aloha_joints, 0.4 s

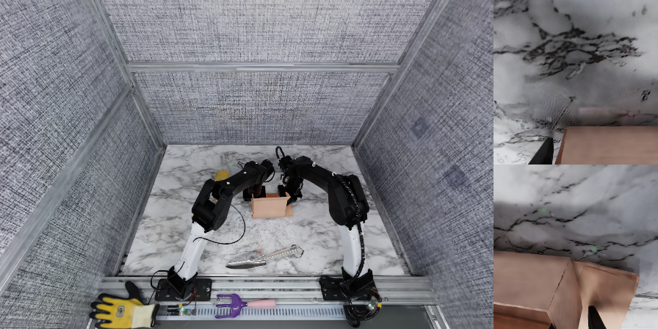R joints 24 126 97 -66 -13 19, 346 -105 24, -17 17 -97, 5 -98 -18, 18. L joints -37 133 108 -64 -3 -37, 364 41 16, 5 4 -100, 1 -100 -4, 40. Camera -124 72 881, 64 0 -77, 0 -100 0
[-0.644, 2.317, 1.877, -1.120, -0.058, -0.654, 0.43, 0.423, 2.193, 1.695, -1.151, -0.231, 0.339, 0.20]

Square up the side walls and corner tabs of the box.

[-0.645, 2.341, 1.867, -1.087, -0.061, -0.655, 0.43, 0.414, 2.183, 1.697, -1.141, -0.269, 0.317, 0.18]
